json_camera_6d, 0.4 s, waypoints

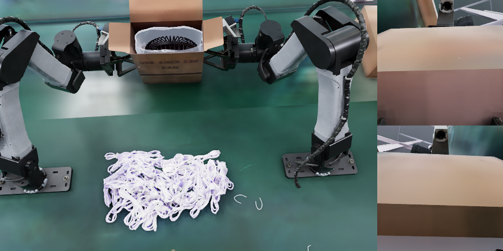R 52 -209 860, -100 4 1, 1 12 99, 86. L -163 -198 869, 100 -5 3, 2 -15 -99, 85. Camera 809, -2 -43 -90
{"right": {"position": [0.052, -0.209, 0.860], "rotation": [-0.042, -0.992, 0.117, 0.012, 0.117, 0.993], "gripper": 0.086}, "left": {"position": [-0.163, -0.198, 0.869], "rotation": [-0.055, -0.987, 0.151, 0.019, -0.152, -0.988], "gripper": 0.085}}

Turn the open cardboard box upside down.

{"right": {"position": [0.047, -0.168, 0.841], "rotation": [-0.095, -0.975, -0.203, -0.014, -0.203, 0.979], "gripper": 0.085}, "left": {"position": [-0.153, -0.155, 0.843], "rotation": [0.024, -0.979, -0.203, 0.010, 0.203, -0.979], "gripper": 0.086}}
